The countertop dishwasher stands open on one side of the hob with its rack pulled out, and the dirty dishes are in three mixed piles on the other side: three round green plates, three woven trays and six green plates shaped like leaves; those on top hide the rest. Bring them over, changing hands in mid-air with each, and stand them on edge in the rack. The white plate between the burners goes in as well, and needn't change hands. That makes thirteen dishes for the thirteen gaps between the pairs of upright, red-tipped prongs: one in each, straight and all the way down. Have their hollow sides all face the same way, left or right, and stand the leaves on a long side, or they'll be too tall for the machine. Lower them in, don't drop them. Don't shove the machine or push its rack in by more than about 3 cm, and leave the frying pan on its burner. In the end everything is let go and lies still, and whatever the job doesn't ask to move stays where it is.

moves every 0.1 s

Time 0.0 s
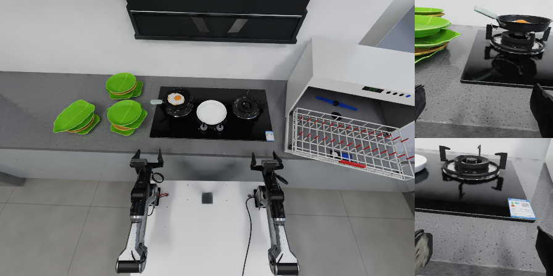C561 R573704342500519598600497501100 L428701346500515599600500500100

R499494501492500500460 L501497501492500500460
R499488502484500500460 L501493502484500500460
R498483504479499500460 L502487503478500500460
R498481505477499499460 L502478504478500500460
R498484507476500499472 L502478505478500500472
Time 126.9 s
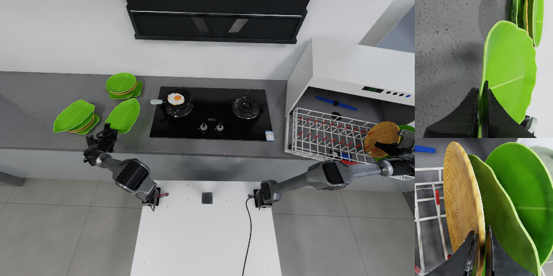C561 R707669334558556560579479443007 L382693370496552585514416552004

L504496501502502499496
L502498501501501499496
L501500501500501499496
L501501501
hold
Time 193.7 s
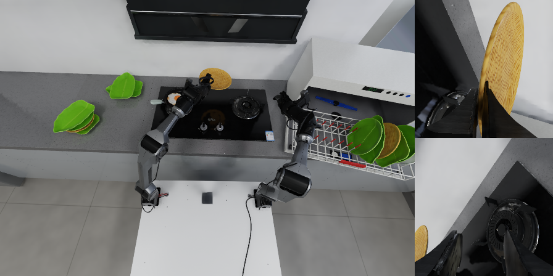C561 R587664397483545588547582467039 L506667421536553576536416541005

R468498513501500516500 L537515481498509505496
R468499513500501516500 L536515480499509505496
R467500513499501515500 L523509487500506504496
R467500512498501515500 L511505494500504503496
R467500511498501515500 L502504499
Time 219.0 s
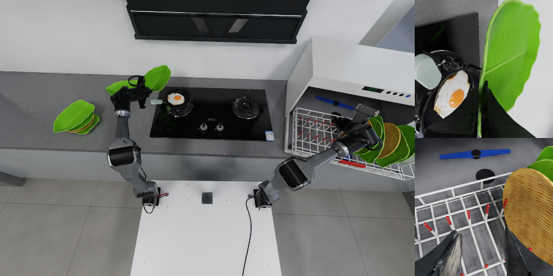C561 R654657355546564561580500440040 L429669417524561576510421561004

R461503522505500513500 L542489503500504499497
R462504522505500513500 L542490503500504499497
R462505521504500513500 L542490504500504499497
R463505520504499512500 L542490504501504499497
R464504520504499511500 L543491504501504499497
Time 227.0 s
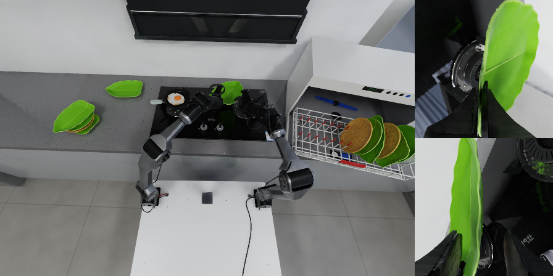C561 R540669397468555577531583454040 L520671398543568559527428564004

R495501509
R495500509
R495499508
R495499508
R495500508
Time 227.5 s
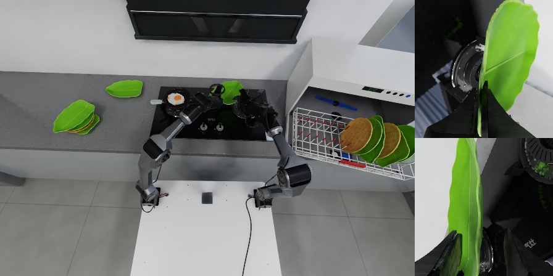C561 R539671400468555577531583454040 L520671398543568559527428564004

R495500508
R494500509
R495498507
R496496504
R497495502503500502500
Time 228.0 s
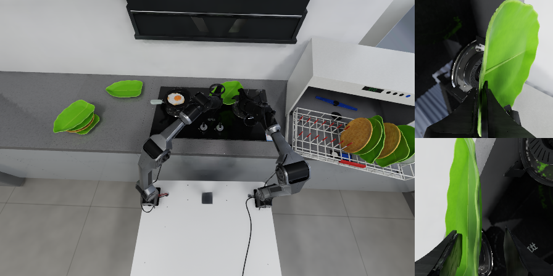C561 R539672403468555577531583454040 L520671398543568559527428564004

R497494501503500502460
R497495501502500502460
R498496500502500501475
R498496500501500501495
R498497499
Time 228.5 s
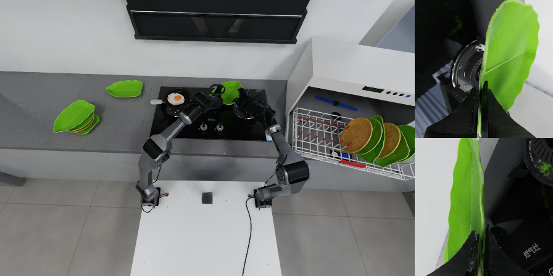C561 R538672403468554578531584455004 L520671398543568559527428564004

R498497499
R498497499
R498497499
R498497499
R498497499
R498497499
R498498500
R498498500
R498497499
R498498499
R498498500
R498498499
R498497499
R498498500
R498498500
R498498499 L500499500500500500533
R498498499 L499499500500500500533
R499498500 L499499499500500500523
R501497501 L499500499499500501505
R501498501
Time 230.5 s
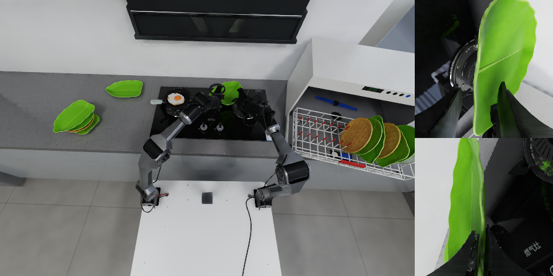C561 R537672403467554577531584455004 L520670398544567560526427563035

R501498501 L499501499
R502497501 L498505498
R502497501 L498506498
R501497501 L498507498
R501497501 L498506498
R502497501 L498507498
R502497501 L498507498
R501497501 L498507498
R501497501 L498507498
R502497501 L498507498
R502497501 L498506499
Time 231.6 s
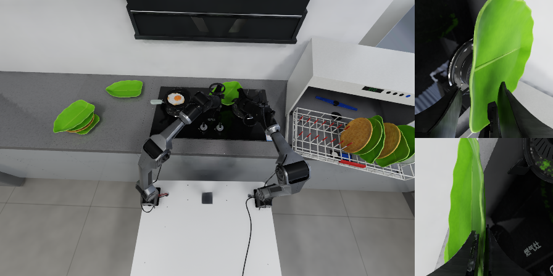C561 R537672403467554577531584455004 L520669398544567560526427563035

R501497501 L499505499
R501497501 L499504500
R502497501 L500503500
R501497501 L500503500
R501497501 L496497494
R502497501 L492491489
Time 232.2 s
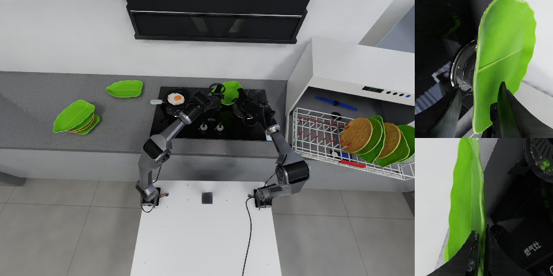C561 R537672403467554577531584455004 L519669397543568559527428564035

R514496496501498495497 L488484482
R526495491500495489497 L485477477
R536488489502494486497 L476480484500499501490
R539480488504494486497 L468486494500497502490
R539474489506496488497 L463496506500496503495
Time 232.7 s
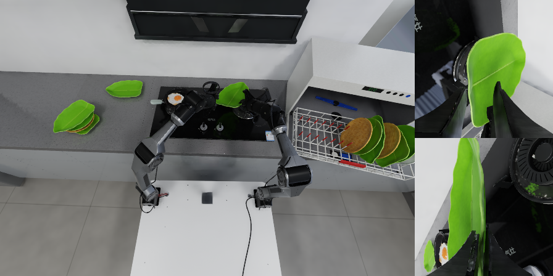C561 R548670399470559575547578458004 L511661392542568560526427563026

R537472489506497489497 L460501515500495503500
R536472489507498490497 L460504519500494503500
R536472489507498491497 L461504521500494502500
R535472488507499491497 L462504521500495502500
R534472488507500491497 L463503521501495502500
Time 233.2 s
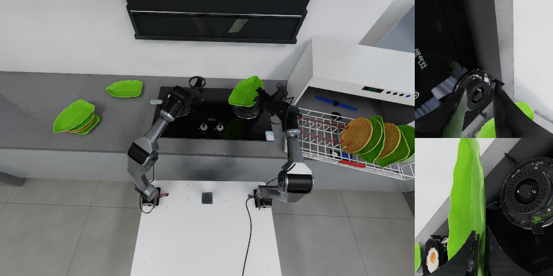C561 R563660395477557579560572465004 L495662401534569564524428565026

R533472487507500491497 L463503520501495501500
R532472486507501491497 L463502520502495501500
R532473485507501491497 L462502520502495501500
R531473484507501491497 L462502519502495501500
R530473484507502490497 L461502518502495500500
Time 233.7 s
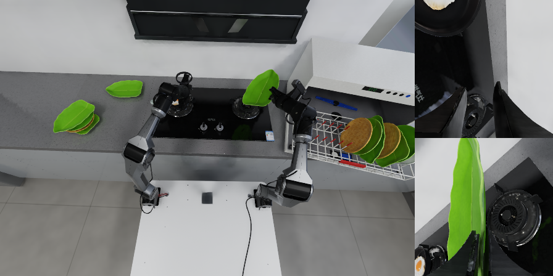C561 R578649389487553584570565470004 L478662409527569568521427565026

R529473483507502490497 L461502518502495500500
R529474482507503489497 L461502517502495500500
R529475481507503488497 L462503517502495500500
R528475481506503488497 L461503516503495500500
R528475481506503488497 L461503515503495500500
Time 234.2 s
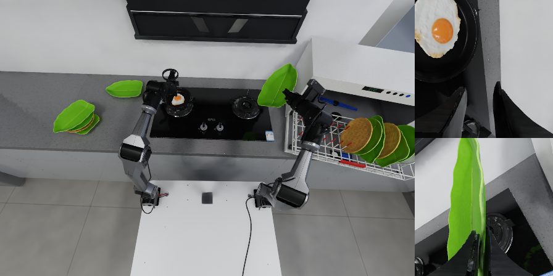C561 R591639380501547588580552471004 L461663416521567571517426565026

R528476480505504487497 L460503514503494500500
R527477479504504486497 L460503514503494500500
R527478479503505485497 L460503513503494500500
R527479478503505485497 L460504513503495500500
R527480478502505484497 L460505513503495499500
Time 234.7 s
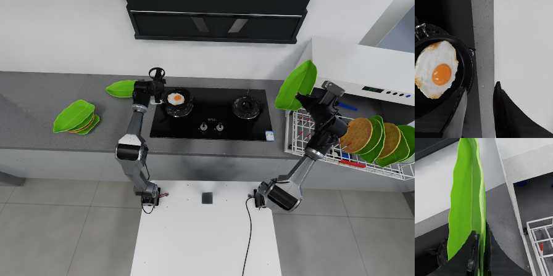C561 R603629369519541589588532467004 L444664421513565575513424564026

R527480478501506483497 L460507513503495499500
R528482478500506482497 L460509513503495499500
R529483477499507482497 L460512513502494499500
R531486478496507482497 L460514514502494499500
R532487478495507482497 L460516514502494499500
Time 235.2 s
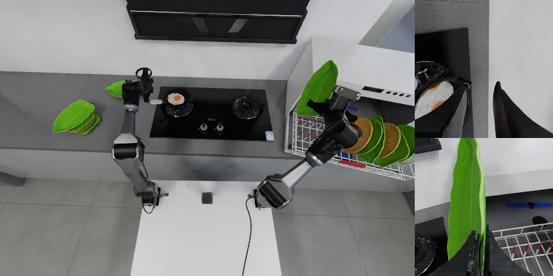C561 R614621357539537584590504457004 L427666425506562578509422562026

R534491480493507483497 L459518513502494499500
R537495481492507483497 L459519512502494499500
R540500483490506485497 L460520512502494498500
R544504485489505487497 L460521511502494498500
R546509489489504491497 L461522511501494498500
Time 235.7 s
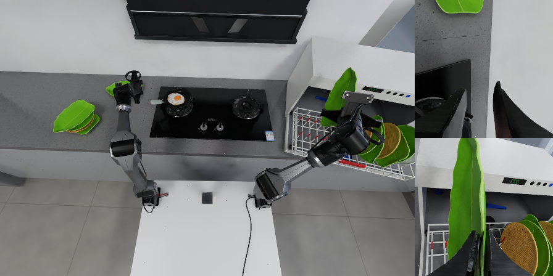C561 R627619346557536574582473450004 L410672428500561579505421561026

R547513491489503493497 L462524510501494498500
R547517493490502496497 L463526510501493497500
R546520495490501497497 L464527510501493497500
R545523497491500499497 L465529509501493496500
R544524498492499500497 L467530509501494496500
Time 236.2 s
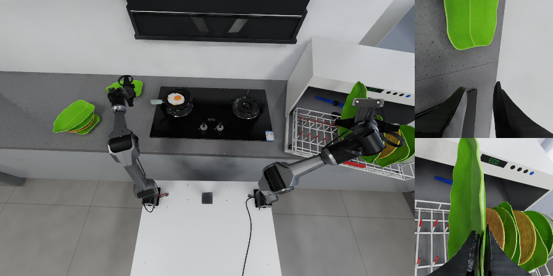C561 R643626341562544565578457455004 L396683431494562579499421562026

R544525499493499501497 L469532509501494496500
R543526500494499502497 L471533509500494497500
R530517502 L480523506501495497500
R528514502500499502497 L484521505501496497500
R526512502501499502497 L486520505501496497500
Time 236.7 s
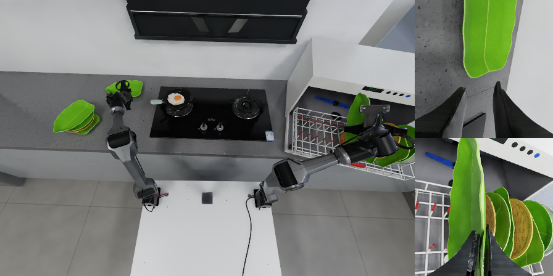C561 R655635339560552561580453462004 L387694434491563577495422563026

R527513503 L486521506500496496500
R519509504503499502497 L489516504500497497500
R511503504504500502497 L492513504501497497500
R506500504504500502497 L493508506502497497500
R504499504505500502497 L494508506502497497500
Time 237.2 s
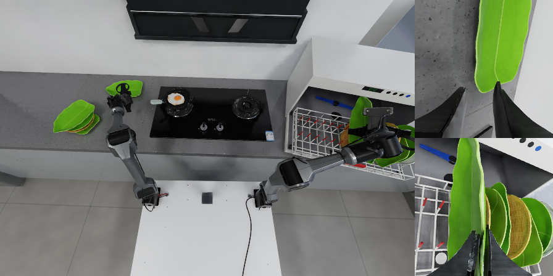C561 R660638339559553560580452464004 L384701435490564576493424564026

R503499504505500502497 L494508505501498497500
R503499504505500502497 L494504505502498498500
R503499504505500502497 L494502506503498498500
R503499504505500502497 L494501506503497498500
R503500504505500502497 L494500506503497498500
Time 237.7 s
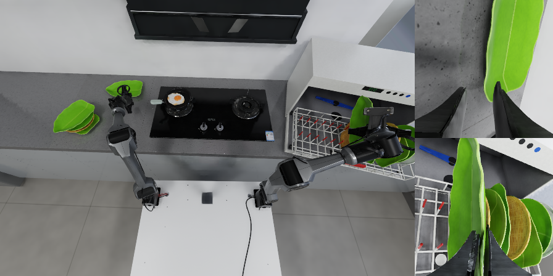C561 R661638340559552561580453463004 L383706437490566575492424565026

R503500503504500502497 L495497504503498498500
R502502502502500502497 L496495503503498498500
R502502501 L497493502503498498500
R501502501 L497493502503498498500
L497493502503498498500
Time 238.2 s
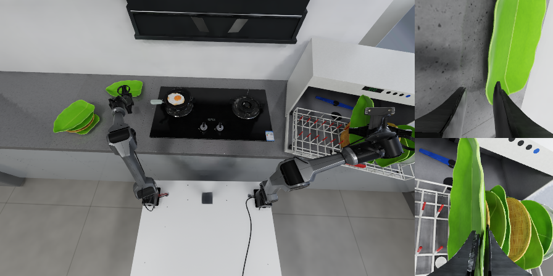C561 R661638340559552562580453462004 L383707437490566575491425565026

L497493502503498498500
L497493502503498498500
L497493502503498498500
L497494502502498499500
L498496501
L500497501
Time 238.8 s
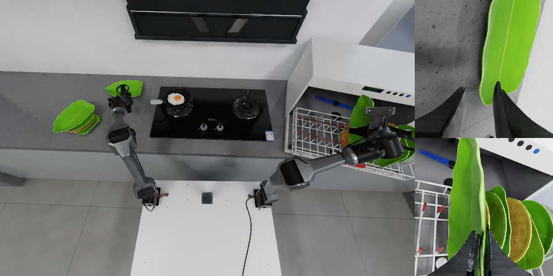C561 R661638340559552562580454462004 L382706438489564576489423563026

L500499500
hold
R504510501495501500497 L499501506498500500500
R509519502490501500497 L497504513497500500500
R508525503488502501497 L497507516495499500500
